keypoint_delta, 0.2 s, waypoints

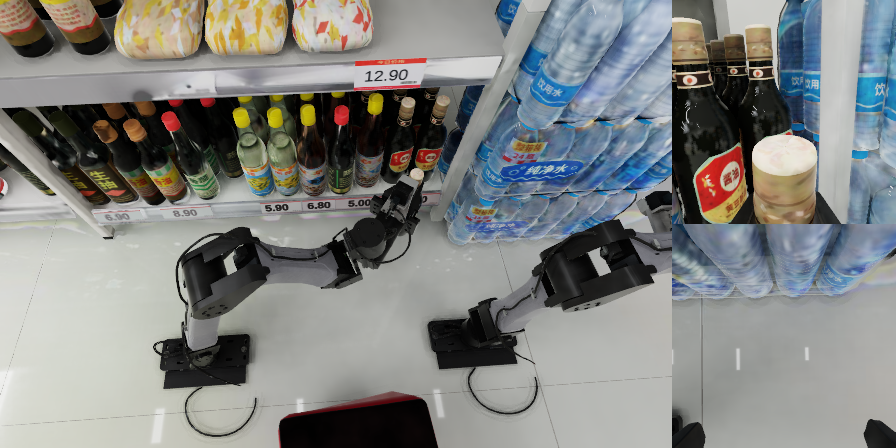R 593 699 311, -4 89 46, 100 2 5, 92. L 160 650 441, 54 -14 83, 84 4 -54, 28. Camera 787, 0 88 47, 100 0 0

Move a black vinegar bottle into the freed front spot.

R500500500500500500500500500 L516531496488497505537501477
